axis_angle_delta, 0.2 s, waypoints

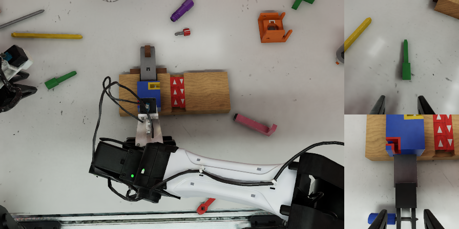R 185 13 71, 51 1 -86, 2 -100 0, 46. L 336 289 51, 36 -60 -72, -87 -50 -1, 37. Camera 0 0 854, 31 -5 -95, -3 -100 4

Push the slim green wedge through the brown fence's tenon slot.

right gripper: 4.6
left position: -0.5 -0.1 0.2; rotation: -0.72 0.59 -0.37 1.3; gripper: 3.6
